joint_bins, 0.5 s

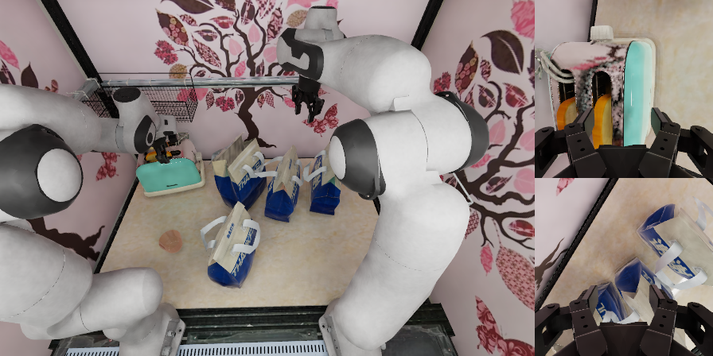R joints 34 11 -28 -94 8 103 14, 604 -201 370, -2 5 -100, -82 -58 -1, 58. L joints 10 -4 -7 -137 7 152 29, 558 340 240, 30 8 -95, -92 -22 -31, 64. Camera -133 -54 881, 65 -1 -76, -2 -100 -1

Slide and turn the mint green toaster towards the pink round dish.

128 128 128 128 128 128 128 173 128 129 128 129 128 128 128 192
